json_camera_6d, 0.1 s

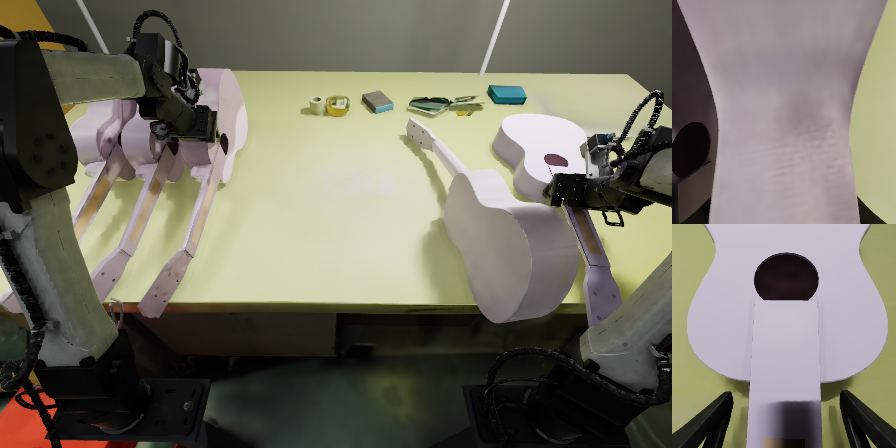R 514 -66 707, 8 -5 100, 99 11 -7, 84. L -304 -198 723, 3 11 99, 100 3 -3, 65. Camera 549, 0 -64 -77
{"right": {"position": [0.514, -0.066, 0.707], "rotation": [0.104, -0.993, -0.062, 0.991, 0.108, -0.072], "gripper": 0.084}, "left": {"position": [-0.304, -0.198, 0.723], "rotation": [0.037, -0.994, 0.104, 0.999, 0.033, -0.034], "gripper": 0.065}}

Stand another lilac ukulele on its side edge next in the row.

{"right": {"position": [0.514, -0.064, 0.710], "rotation": [0.112, -0.992, -0.054, 0.989, 0.117, -0.095], "gripper": 0.084}, "left": {"position": [-0.305, -0.194, 0.726], "rotation": [0.042, -0.993, 0.111, 0.999, 0.039, -0.027], "gripper": 0.024}}
